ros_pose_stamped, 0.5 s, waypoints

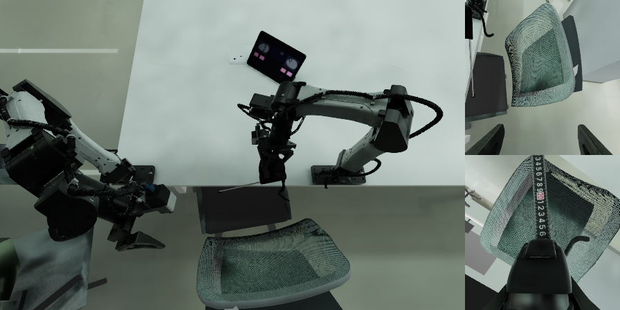R -18 -117 180, -74 18 -64, 24 -83 -50, 43. L -195 148 357, -33 -69 -64, -91 4 42, 76. Camera -205 2 856, 32 0 -95, 0 -100 0
right_pose: {position: {x: -0.0178, y: -0.1173, z: 0.1803}, orientation: {x: -0.881, y: -0.216, z: 0.376, w: 0.192}}
right_gripper: {position: 0.0432}
left_pose: {position: {x: -0.1955, y: 0.1478, z: 0.3566}, orientation: {x: 0.682, y: -0.596, z: 0.117, w: 0.407}}
left_gripper: {position: 0.0757}

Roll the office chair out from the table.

right_pose: {position: {x: -0.0241, y: -0.1161, z: 0.1851}, orientation: {x: -0.871, y: -0.067, z: 0.460, w: 0.159}}
right_gripper: {position: 0.0000}
left_pose: {position: {x: -0.1338, y: 0.1560, z: 0.2999}, orientation: {x: 0.672, y: -0.620, z: 0.191, w: 0.358}}
left_gripper: {position: 0.0754}
